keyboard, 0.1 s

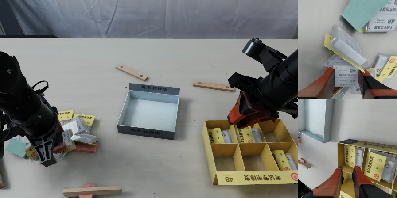R 170 384 330, -52 85 0, 85 52 1, 18. L -196 448 329, 15 97 20, -35 -14 93, 35. Camera 476, -1 71 71, 100 1 0

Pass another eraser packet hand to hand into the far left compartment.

L> x35
